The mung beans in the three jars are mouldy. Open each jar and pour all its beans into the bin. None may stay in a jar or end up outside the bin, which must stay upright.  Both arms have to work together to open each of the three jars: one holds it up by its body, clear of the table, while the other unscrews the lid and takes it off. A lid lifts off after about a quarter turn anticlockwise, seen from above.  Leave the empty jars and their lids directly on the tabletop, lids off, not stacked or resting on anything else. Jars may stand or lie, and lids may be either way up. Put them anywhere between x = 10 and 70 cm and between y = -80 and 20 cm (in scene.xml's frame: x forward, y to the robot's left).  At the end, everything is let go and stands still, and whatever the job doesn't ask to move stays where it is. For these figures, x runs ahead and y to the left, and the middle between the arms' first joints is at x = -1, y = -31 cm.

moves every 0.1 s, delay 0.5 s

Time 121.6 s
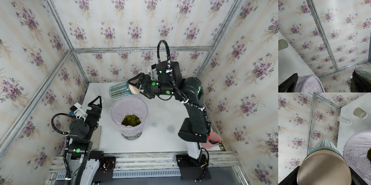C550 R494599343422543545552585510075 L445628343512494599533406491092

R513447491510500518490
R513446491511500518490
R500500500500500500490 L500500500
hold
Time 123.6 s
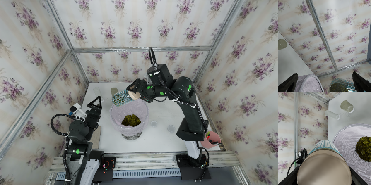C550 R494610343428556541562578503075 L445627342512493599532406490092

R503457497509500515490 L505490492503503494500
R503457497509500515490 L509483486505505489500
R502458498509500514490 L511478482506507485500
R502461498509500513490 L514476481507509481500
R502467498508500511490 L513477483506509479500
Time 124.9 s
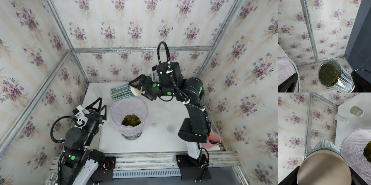C550 R496601341423547544555583508075 L456617332529478593495403478092

R496485502504500506490 L499484491504504488500
R496485502504500506490 L498486492504503489500
R497485503504500506490 L497488493503502491500
R496486503504500506490 L499490494503502493500
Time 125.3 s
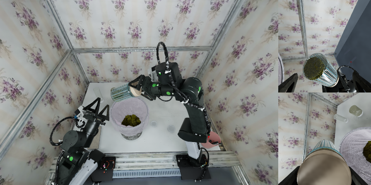C550 R495603342424548543556582507075 L458613329533471590479405477092

R496487503503500505490 L498493496502501495500
R495488503503500505490 L497494497502500496500
R495489504503500505490 L497495498502500497500
R497485503504500506490 L498495498502500498500
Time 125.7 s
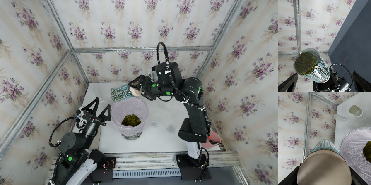C550 R496602341423547543556583508075 L458610327534467588469408477092

R496486503504500506490 L498496497
R495490504503500504490 L499496497
R495491504502500504490 L499496497
R494491504502500504490 L499496497
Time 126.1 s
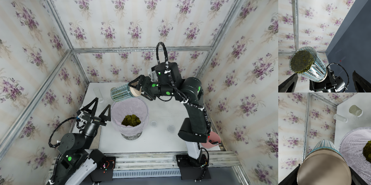C550 R496602341424548543556583508075 L458609327534466588466409477092

R496488503503500505490 L499496497
R497485503504500506490 L499496497
R497484502504500507490 L499496497
R497485502504500506490 L499496497
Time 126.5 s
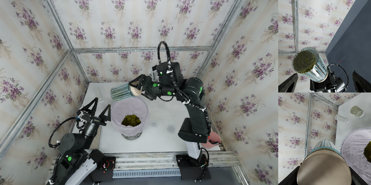C550 R496602341423547543555583508075 L458609327534465588466409477092

R496489503503500505490 L499496497
R495491504502500504490 L499496498
R494492504502500504490 L499496498
R494492504502500504490 L500497498
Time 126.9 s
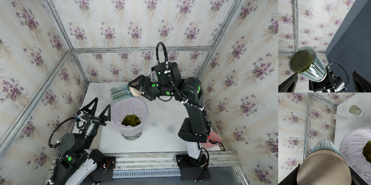C550 R496602341423547544555583508075 L458609327534465588466409477092

R495490504503500504490 L502498498
R495490504503500504490 L502498498
R495490504503500505490 L501498498
R496487503503500505490
